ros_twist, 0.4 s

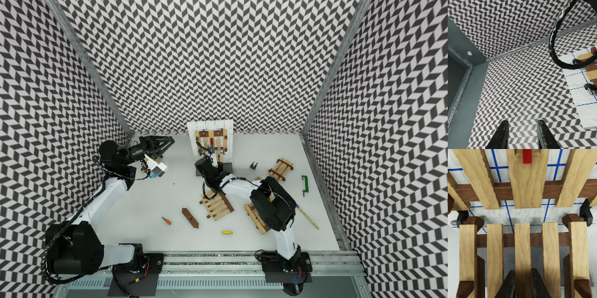R 421 7 121, 85 6 -52, 6 -100 -2, 13. L 336 143 392, 35 -93 15, 40 1 -92, 25. Camera -113 -59 887, 63 1 -77, 0 -100 -1

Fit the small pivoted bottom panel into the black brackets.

right_twist: {linear: {x: -0.001, y: 0.003, z: 0.000}, angular: {x: 0.00, y: 0.00, z: 0.00}}
right_gripper: {position: 0.000}
left_twist: {linear: {x: 0.000, y: 0.000, z: 0.000}, angular: {x: 0.00, y: 0.00, z: 0.00}}
left_gripper: {position: 0.025}
